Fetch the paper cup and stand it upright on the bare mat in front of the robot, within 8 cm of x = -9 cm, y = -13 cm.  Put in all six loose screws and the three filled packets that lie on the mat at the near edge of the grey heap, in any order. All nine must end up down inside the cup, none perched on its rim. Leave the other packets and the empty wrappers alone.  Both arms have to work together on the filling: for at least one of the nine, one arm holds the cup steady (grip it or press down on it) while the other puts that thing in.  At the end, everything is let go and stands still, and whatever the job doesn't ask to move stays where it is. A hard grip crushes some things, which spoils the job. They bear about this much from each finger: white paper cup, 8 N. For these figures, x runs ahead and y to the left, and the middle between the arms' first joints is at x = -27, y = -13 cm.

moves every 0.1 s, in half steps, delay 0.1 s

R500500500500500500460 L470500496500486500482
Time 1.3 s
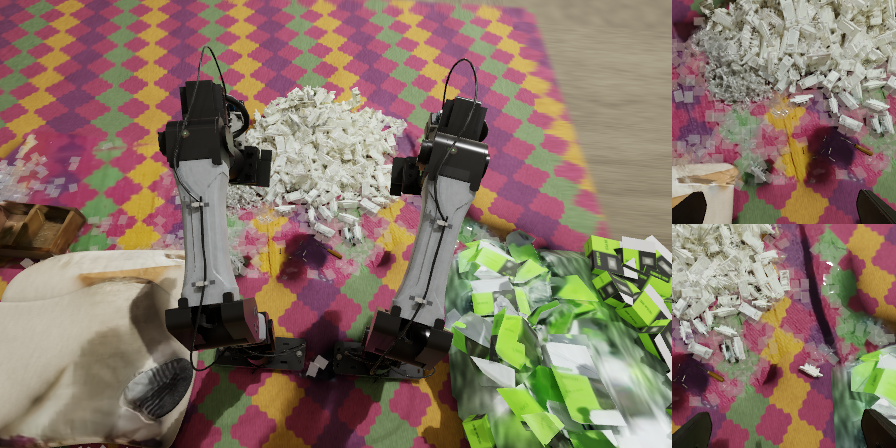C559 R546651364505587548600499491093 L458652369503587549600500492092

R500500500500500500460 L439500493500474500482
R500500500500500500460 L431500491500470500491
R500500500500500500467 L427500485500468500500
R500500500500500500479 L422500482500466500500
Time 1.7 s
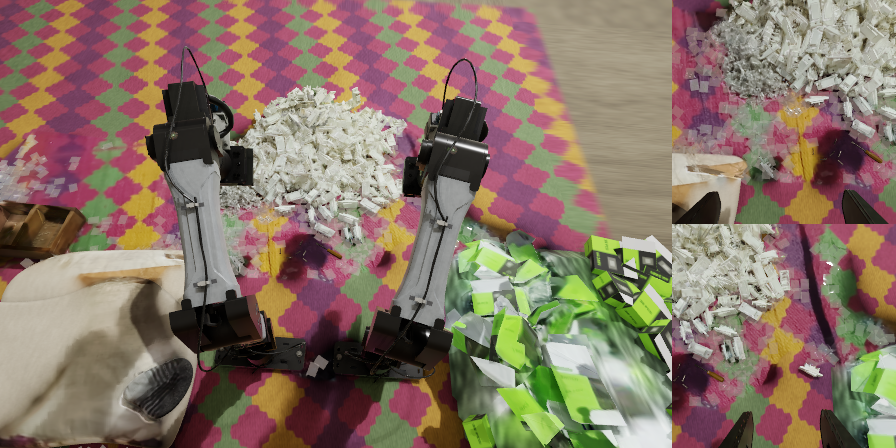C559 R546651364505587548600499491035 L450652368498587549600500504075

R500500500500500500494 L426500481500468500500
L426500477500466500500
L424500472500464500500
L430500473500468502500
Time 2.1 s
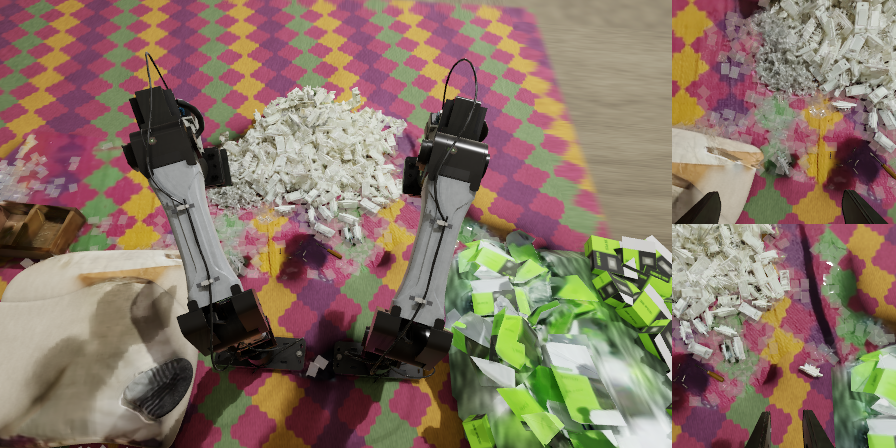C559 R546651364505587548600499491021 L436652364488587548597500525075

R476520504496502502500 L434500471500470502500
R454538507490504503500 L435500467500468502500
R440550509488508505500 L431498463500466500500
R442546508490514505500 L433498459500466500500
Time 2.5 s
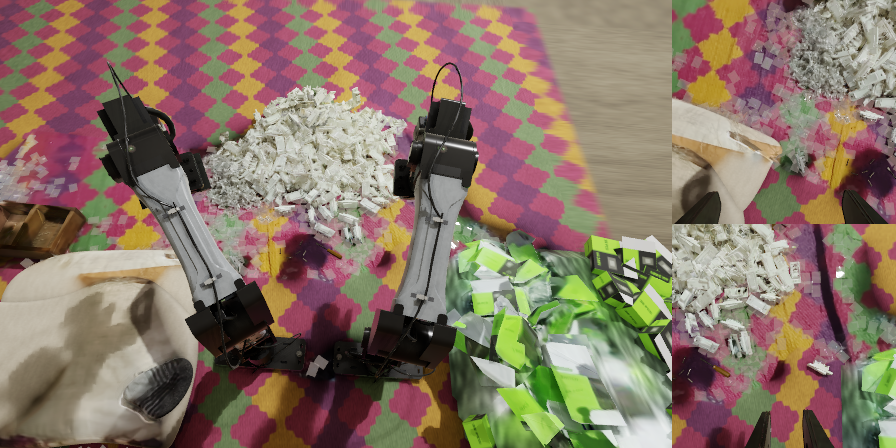C559 R540656365503590544600500494021 L427652359481587545592500540075

R444548506490518505500 L435498457500466502500
R444546506490520503500 L436496455500466502500
R444548508488520503500 L440496450500466502500
R445550512488520503500 L440494446500466502500
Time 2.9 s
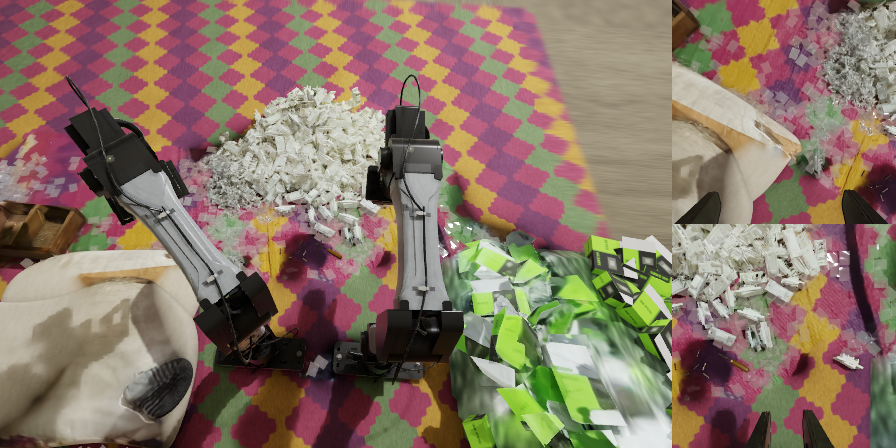C559 R529664366501593537600502492021 L417653352473588540583499556075

R445554514488520505500 L442494446500466502500
R443554512488520505500 L445494442500466502500
R443554512488520505500 L447494440500466504500
R443554512488520503500 L451492437500466504500
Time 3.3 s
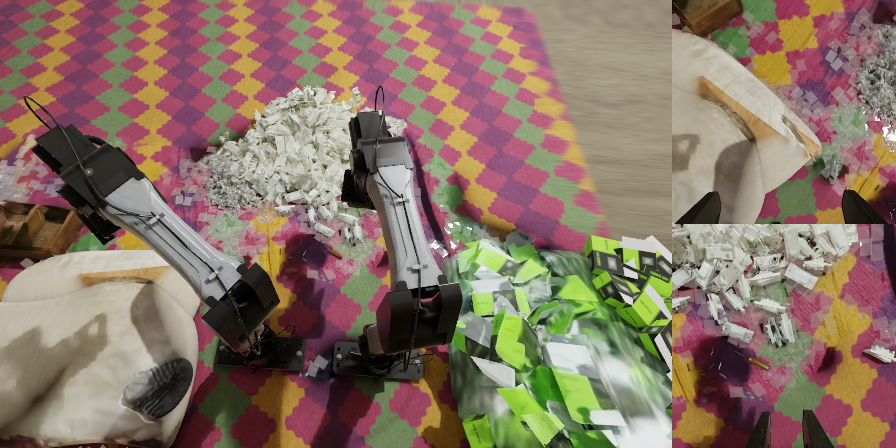C559 R518673368501595530599503488021 L408653343467588534571499571075

R443556512488520503500 L455492435500466504500
R441556512488518503500 L457492433500466504500
R441556510488518503500 L459492433500466504500
R441558510486518503500 L463494429500466504500
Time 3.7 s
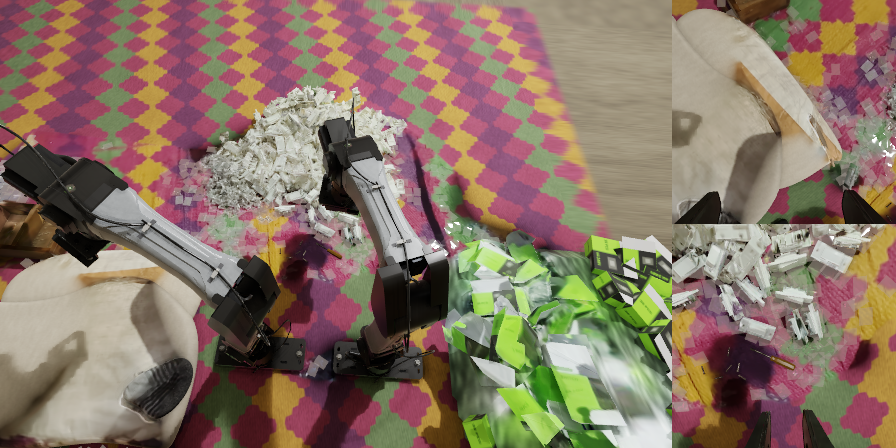C559 R506684370500598521598504482021 L400653331460588526554500584075

R443560510486516505500 L464496426500466504500
R443560510488516505500 L466496426500466504500
R440562509486514507500 L472502426500466504500
R438564505484514507500 L474506424500466504500
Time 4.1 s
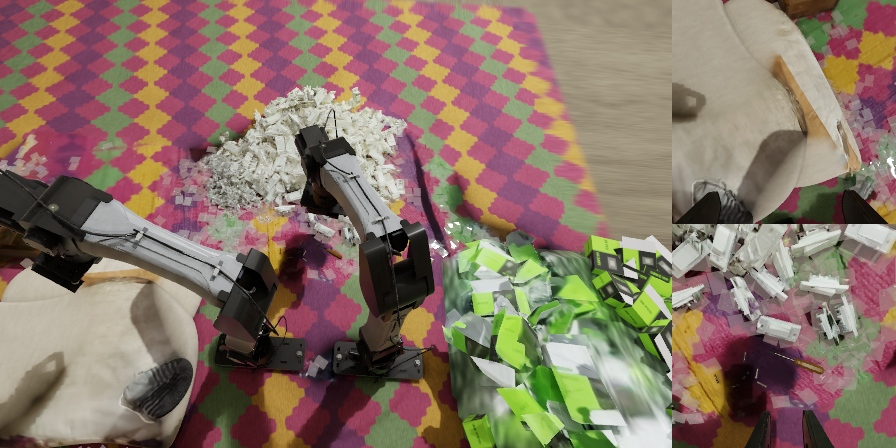C559 R497694372501599515597503477021 L394654319456588518537500593075

R438566505484514507500 L480508423498466502500
R440568505486514507500 L486506423498466504500
R444570506491512509500 L488506421498466506500
R448572504490510507500 L492508418498466506500
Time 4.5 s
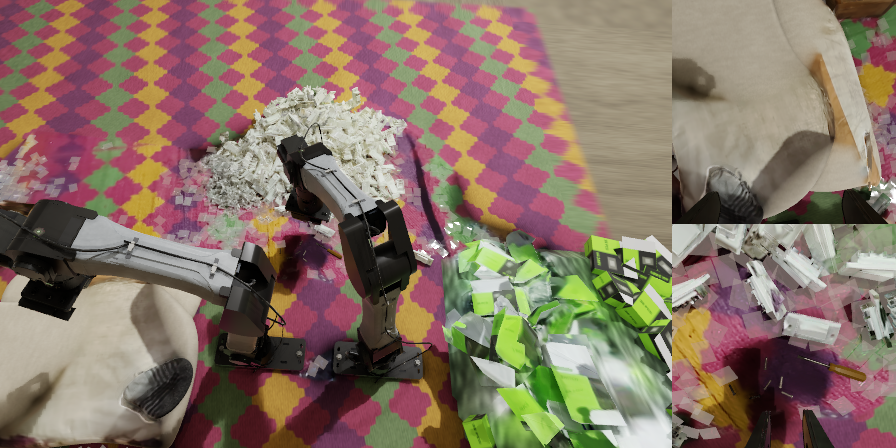C559 R488705373498600508596504472021 L391657307455589509519500598075

R460578497490508505500 L498508418498466506500
R470586496492506503500 L504510419498466506500
R477586494494506502500 L506510421498466506500
R485558493496504500500 L510514419498464506500
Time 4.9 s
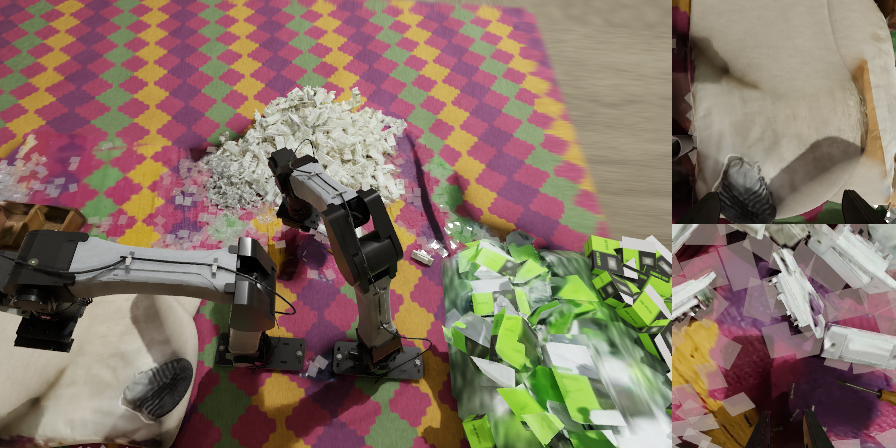C559 R483717374497600506595505470021 L391661295454589502503500600075

R491530491 L514516417498464506500
R494508496 L516516421496466506500
R494504498 L520514422496466506500
R496504498 L524516422496466506500
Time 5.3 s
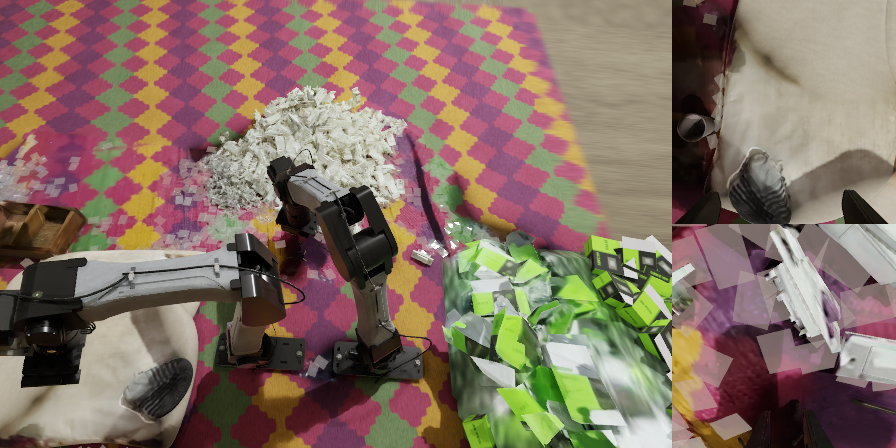C559 R482722374497600505595504469021 L393666281455589492481500598075

R496504498 L524514424496466506500
R496504496 L528516426496466504500
R496504496 L534516425496466504500
L535516427496466504500
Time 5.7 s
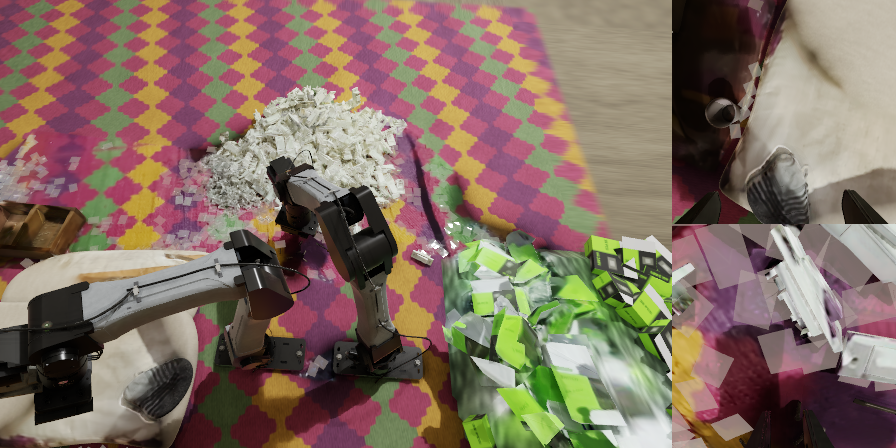C559 R481722373497600505595504469021 L397671269457589483463500593075

L539514429496466504500
L543514429496464504500
L543512433494466504500
L549510434494466504500
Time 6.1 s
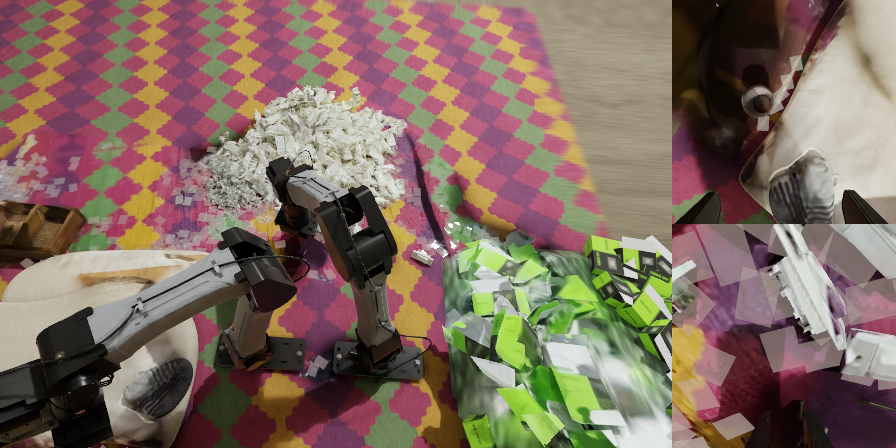C559 R481722373497600505595505469021 L402676259461589476448500585075

L551508438494466504500
L550506442494468504500
L533500459494478504500
L530496468494482502500
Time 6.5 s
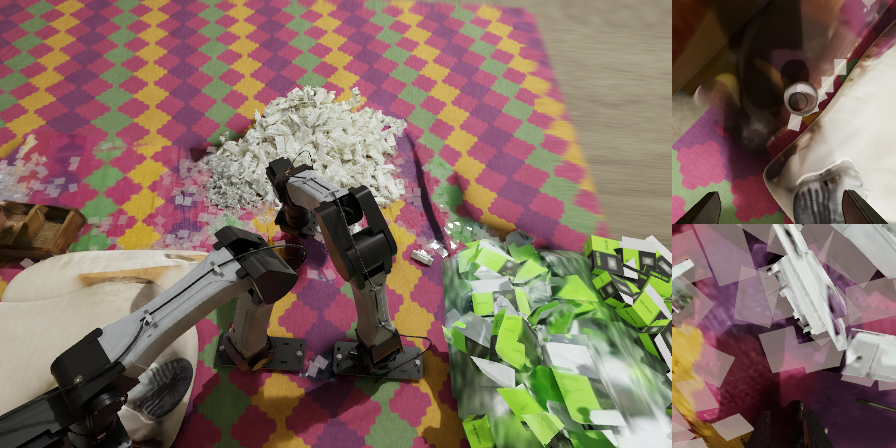C559 R481722373497600505595504469021 L410679249466589469432500574075

L528492470494482502500
L530492470494482502500
L526492472494484504500
L522494476494486504500
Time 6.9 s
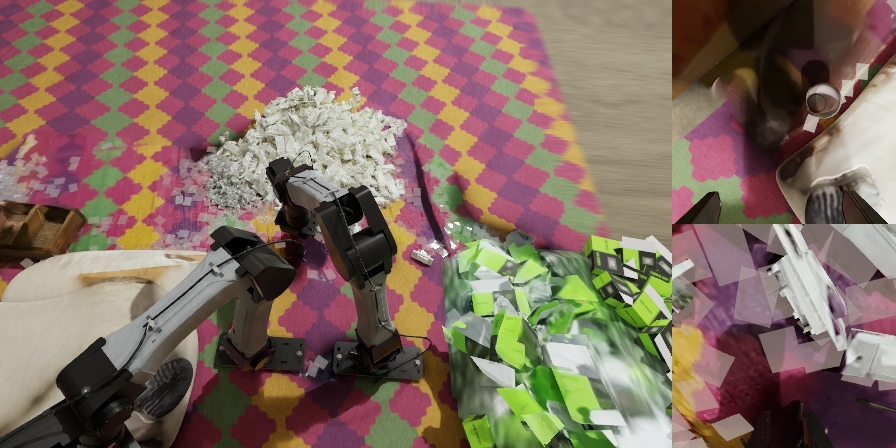C559 R481722373497600505595504469021 L414680245469589467427500568075

L521492480494488504500
L519490483494490502500
L517490483494490502500
L517490483494490502500
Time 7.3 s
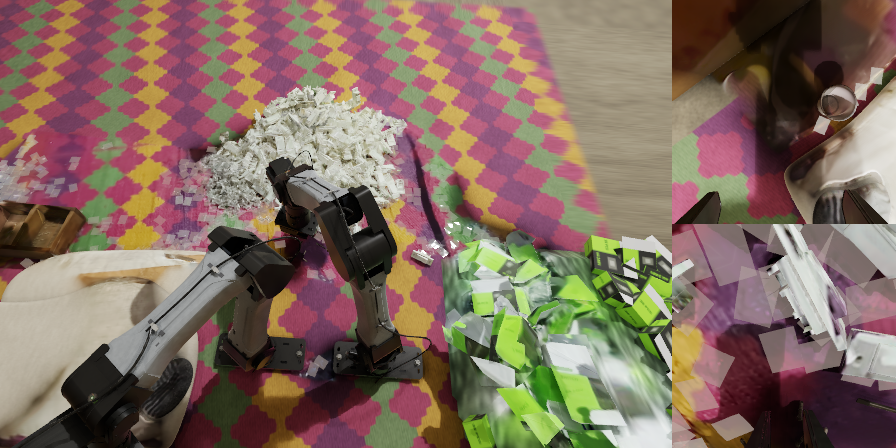C559 R481722373497600505595504469021 L417681243470589465424500565075

L515490485494492502500
L511490487494494502500
L507490491494496502500
L505490492494496502500
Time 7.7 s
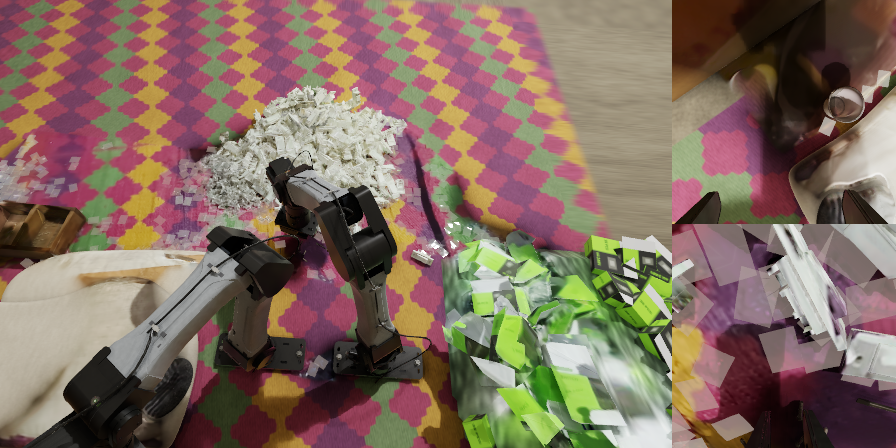C559 R481722373497600505595504469021 L418681242471589465422500563075

L503490492494496502500
L503490492494496502500
L506492496494498502500
L504492498
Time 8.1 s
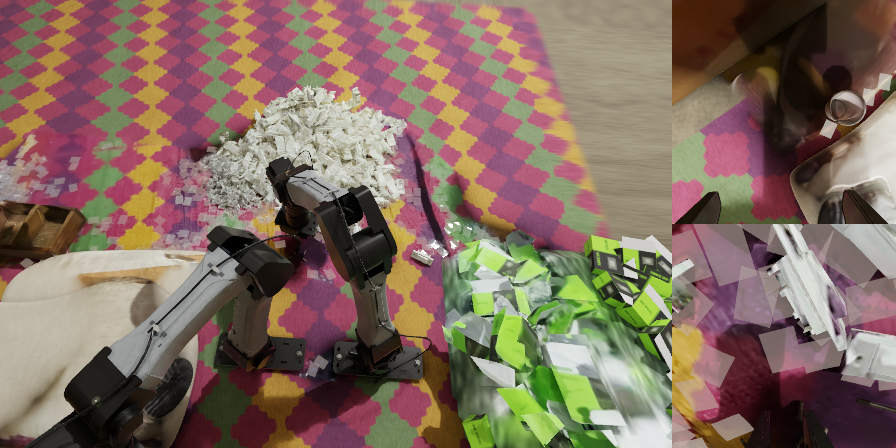C559 R481722373497600505595504469021 L418680241471588463421500562075

L502496500
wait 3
R503502488496506498500
R504502478494510496500
R504502476494510496500
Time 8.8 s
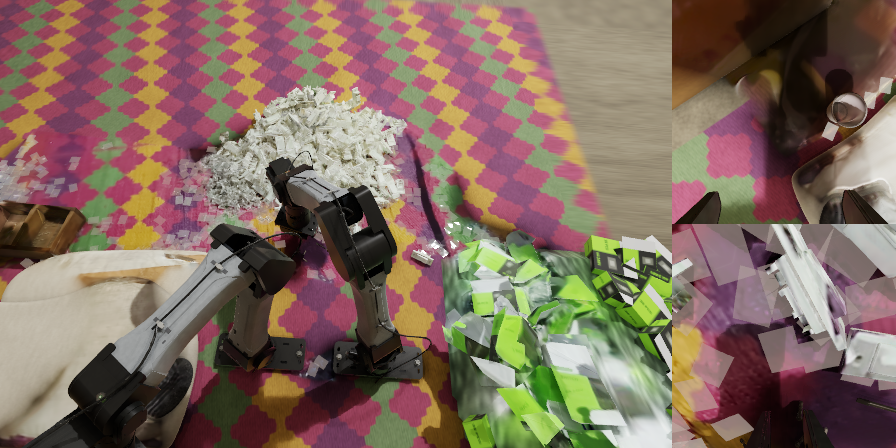C559 R481723372497600504594504467021 L418680241471587462421501561075

R505506482494508496500
R507508487494506496500
R507512489494504496500
R507516489492504495500
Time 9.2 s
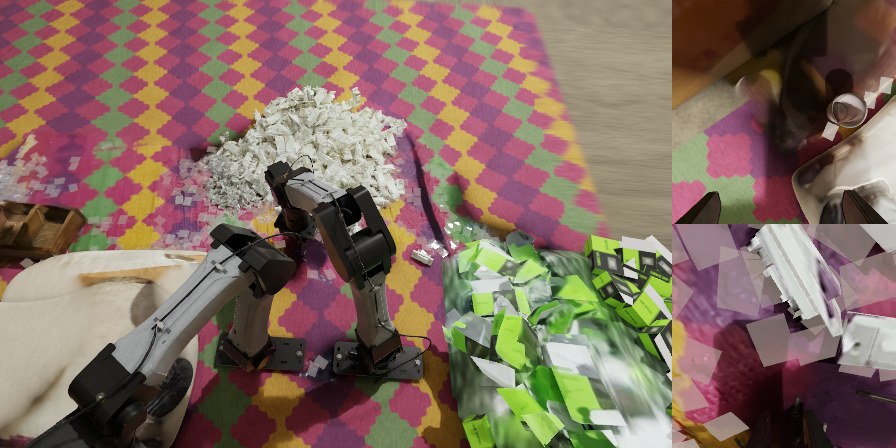C559 R481724371499600502594502465021 L418680241471588462421501561075

R507518487492504495500
R505516490492504497500
R504508494
R504506494
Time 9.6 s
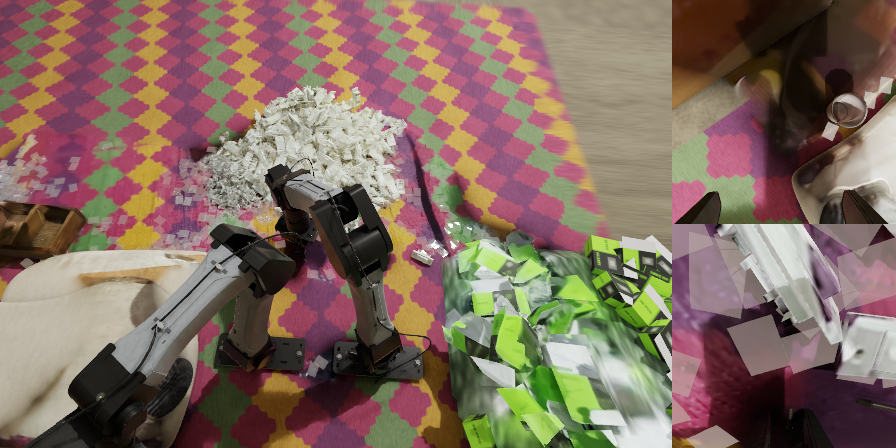C559 R482726370500600499594500465021 L418680241471588462421501561075

R504506494
R504506494
R504506494
R504506494
R504506494
R504506494
R504506494
R504506494496502498479
R504506494496502498479
R504506494496502498495
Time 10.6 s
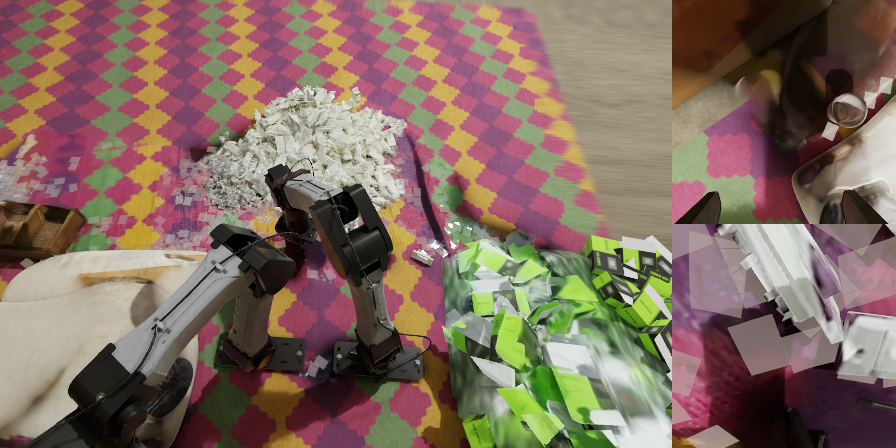C559 R482726370500600499594500465004 L418680241471588462421501561075

R506506494
R506506494
R506506494
R502484500502502502497 L472510506
R498464504508502505497 L445522512500504502500
R496454506511502507497 L443528514500504500500
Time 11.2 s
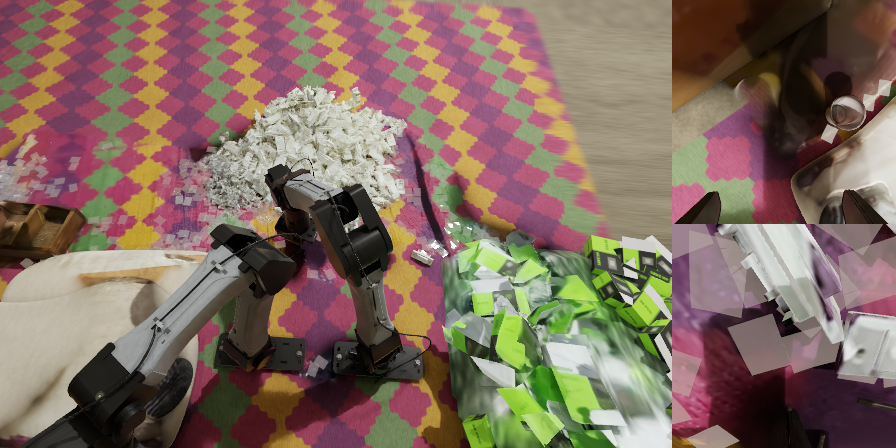C559 R482726370500600499594500465004 L416680241469586460422501562075

R508428501505512512497 L445542514504502498500
R520404497499522514497 L445550512504502496500
R520398500497526516497 L447550512
R531400510502532522497 L453558512504500496500
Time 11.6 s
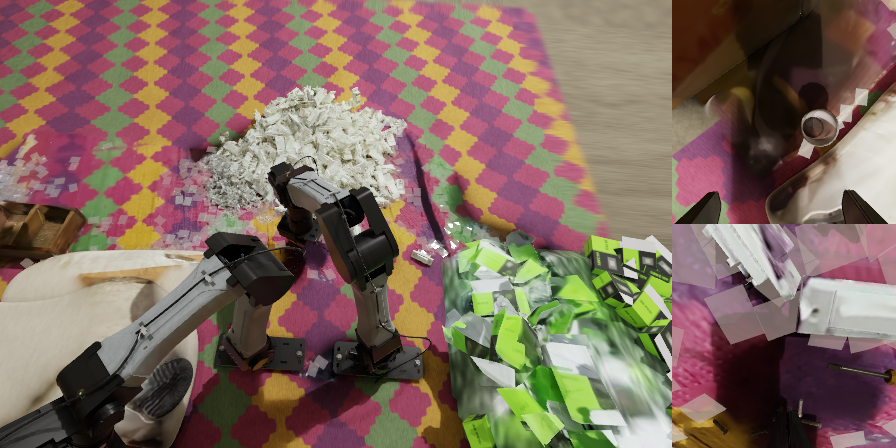C559 R485721366499600494592498461004 L406684243466585461425500566075

R540406505500532522497 L455564509502500496500
R548414496498532520497 L461566509502502496500
R554426492498530520497 L473576508502502494500
R559432490498530522497 L480582505502504494500
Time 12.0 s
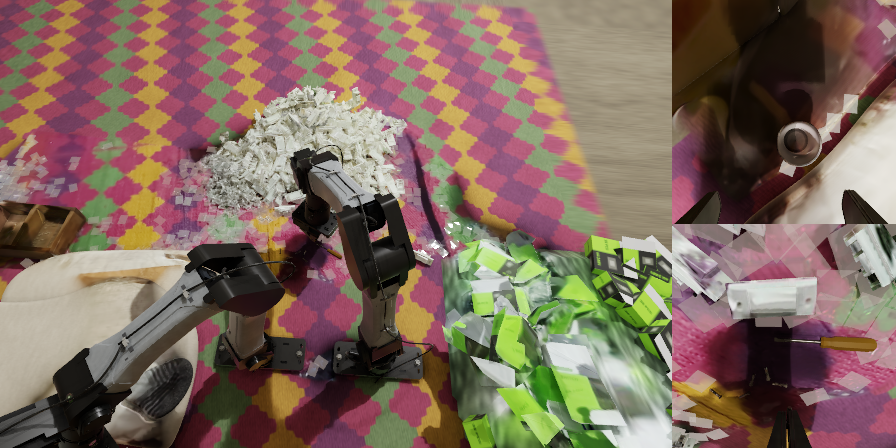C559 R494710364491599489583502444004 L397694245463584461427500568075

R561440485496530520497 L486582505504504494500
R566452475493528519497 L494558506503502492500
R568462471491526519497 L498532506504502494500
R566464471491524519497 L496514504
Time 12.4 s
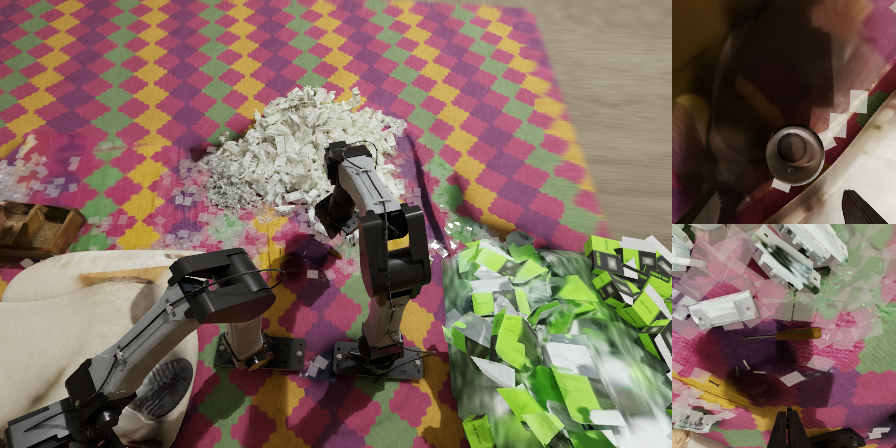C559 R506704361481597484571503429004 L395703245464585462427500569075

R568468473493522519497 L496512502
R566472471495522518497 L498512502
R562476471495520516497 L498512502
R541478481499512512497 L498512502
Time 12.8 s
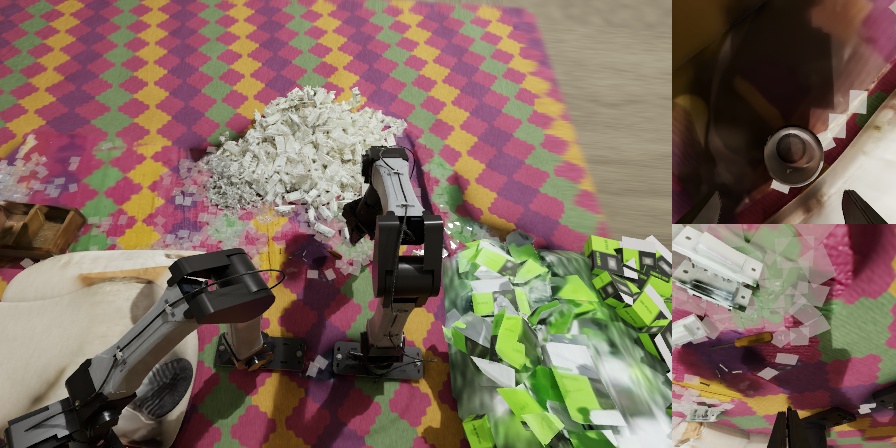C559 R519703356471594480558501419004 L395703245464585462427500569075

R531480486501508510497 L498508502
R529484484501508510497
R533486483501510508497
R529488486501508508497
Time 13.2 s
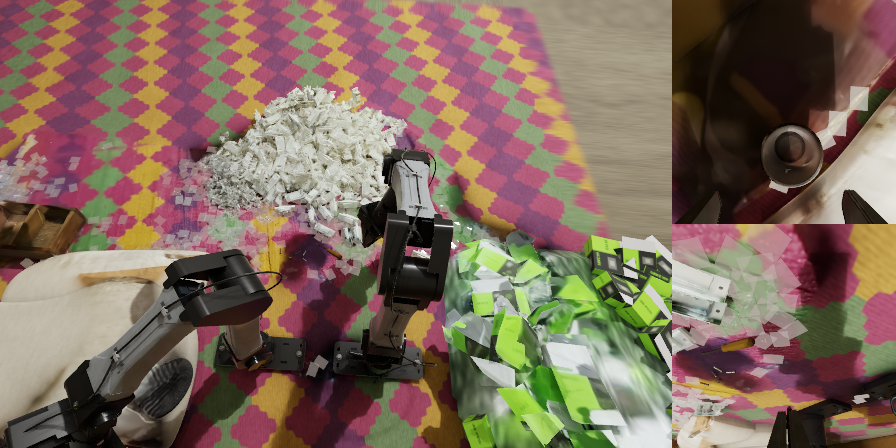C559 R525702355466592480553501415004 L395704245465586462428501569075

R523488486500506506497
R519488489500506506497
R515490489500506506497
R515490489500506506497
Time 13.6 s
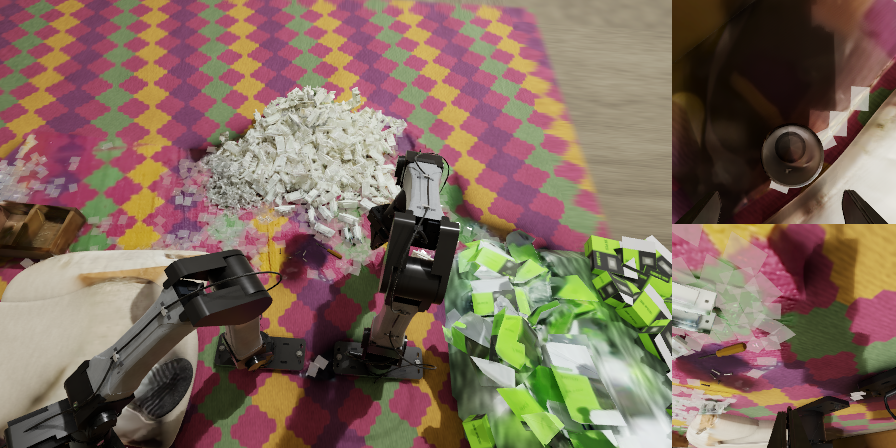C559 R528702353463591480550501413004 L395704245465586462428501569075

R515492489498506506497
R513492489498504506497
R507492491
R504494494
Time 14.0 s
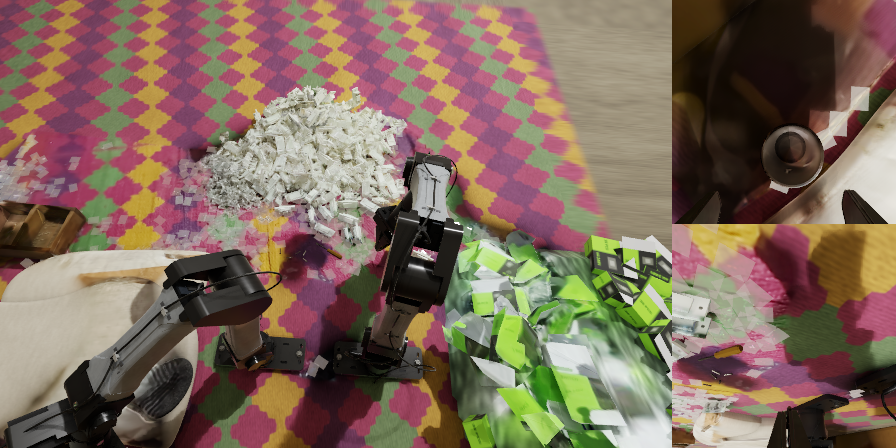C559 R530702352461590481548501412004 L395704245465586462428501569075

R502494496
R502494496
R502494496
R500494496
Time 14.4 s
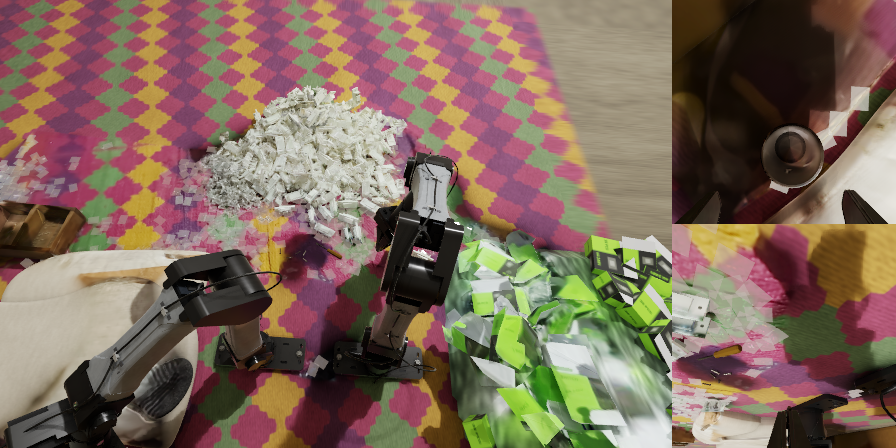C559 R530702352461590480548502412004 L395704245465586462428501569075

R500494498
R500496500
hold
hold
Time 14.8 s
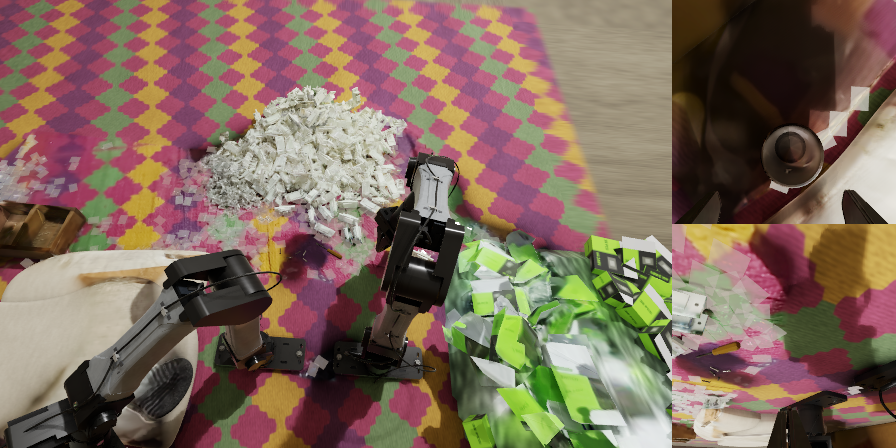C559 R530701352460589480547502412004 L395704245465586462428501569075

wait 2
L492516499496486502500
L482532499492470503500
L492532501496472500500
L501534492496466500500
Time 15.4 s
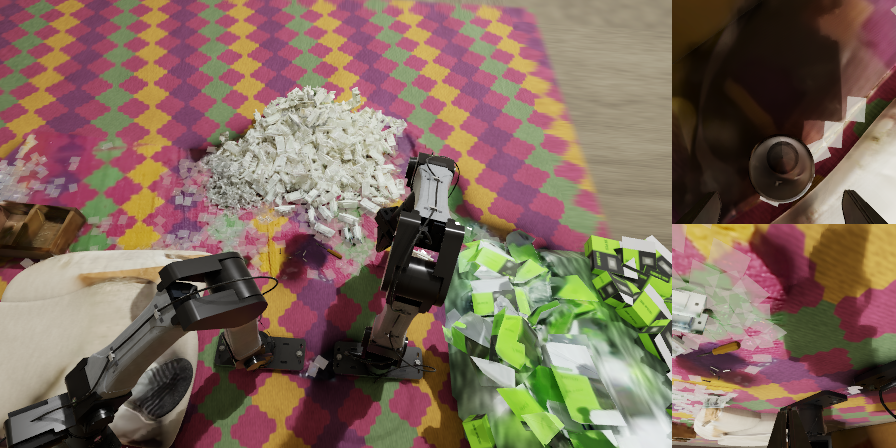C559 R530701352460589480547502412004 L392708246467584458424502564075

L501524484494462504500
L497528486494464504500
L503522490496472502500
L505516488496476502500
